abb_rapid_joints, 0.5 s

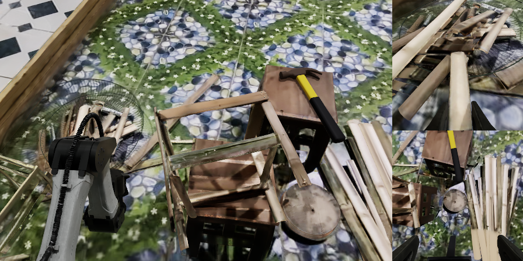R joints -14 77 97 -83 -6 -11, 276 -362 571, 45 -1 -89, -3 -100 -1, 94. L joints -7 164 50 76 -28 -16, 415 336 82, 76 37 -53, 41 -91 -5, 29. Camera -48 61 961, 59 -3 -80, -6 -100 0
T_ROB_R: MoveAbsJ [-13.8,77.4,97.2,-83.4,-5.5,-10.6], vmax, fine, tool0;
T_ROB_R: g_MoveTo 94.0;
T_ROB_L: MoveAbsJ [-7.4,163.9,50.2,76.5,-27.6,-15.7], vmax, fine, tool0;
T_ROB_L: g_MoveTo 28.7;

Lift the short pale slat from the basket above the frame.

T_ROB_L: MoveAbsJ [-5.6,142.3,35.7,72.6,-20.3,-9.8], vmax, fine, tool0;
T_ROB_L: g_MoveTo 24.0;
